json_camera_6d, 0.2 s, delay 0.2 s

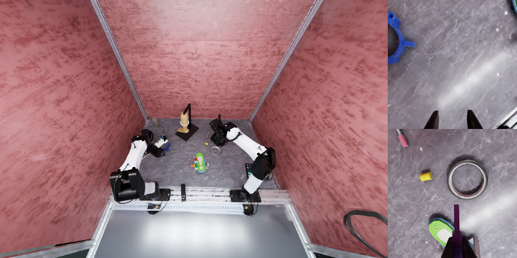R 168 111 826, -4 46 89, 76 59 -27, 8. L -233 181 799, 35 47 81, 80 30 -52, 29. Camera 873, 1 -64 -77
{"right": {"position": [0.168, 0.111, 0.826], "rotation": [0.653, -0.660, 0.372, 0.756, 0.594, -0.273], "gripper": 0.008}, "left": {"position": [-0.233, 0.181, 0.799], "rotation": [0.488, -0.832, 0.265, 0.799, 0.303, -0.519], "gripper": 0.029}}

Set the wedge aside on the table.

{"right": {"position": [0.125, 0.100, 0.866], "rotation": [0.708, -0.642, 0.294, 0.705, 0.613, -0.358], "gripper": 0.000}, "left": {"position": [-0.233, 0.181, 0.799], "rotation": [0.488, -0.831, 0.266, 0.799, 0.302, -0.520], "gripper": 0.030}}
